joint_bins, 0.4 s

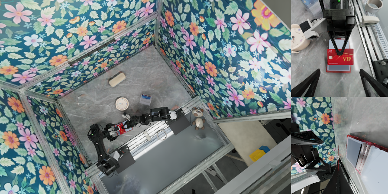R joints 64 115 42 57 -18 86, 170 147 68, 13 95 -29, -7 -28 -96, 0. L joints 3 79 48 -69 40 105, 180 207 106, -10 -64 -76, -99 16 0, 94. Camera 51 -19 1388, 18 -12 -98, -54 -84 0

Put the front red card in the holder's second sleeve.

128 128 128 127 128 128 1 128 128 128 129 130 128 255
